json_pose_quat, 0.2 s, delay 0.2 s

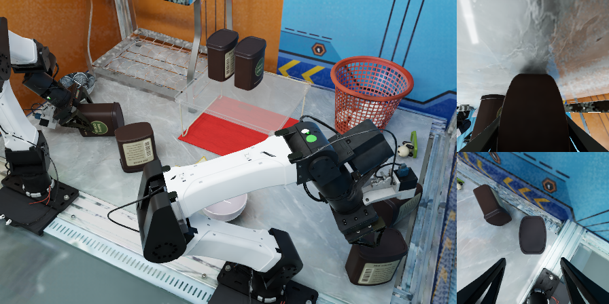R 108 -443 177, 29 -46 -84, -84 -55 1, 83. L 231 326 59, 35 -51 -79, 88 48 8, 66. Camera -437 -434 807, 66 32 -68, 44 -90 0
{"right": {"position": [0.108, -0.443, 0.177], "rotation": [0.138, 0.845, -0.454, 0.247], "gripper": 0.083}, "left": {"position": [0.231, 0.326, 0.059], "rotation": [0.295, 0.494, 0.807, -0.133], "gripper": 0.066}}

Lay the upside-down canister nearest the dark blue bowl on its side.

{"right": {"position": [0.111, -0.447, 0.161], "rotation": [0.123, 0.849, -0.454, 0.241]}, "left": {"position": [0.229, 0.318, 0.057], "rotation": [0.307, 0.476, 0.808, -0.161], "gripper": 0.025}}
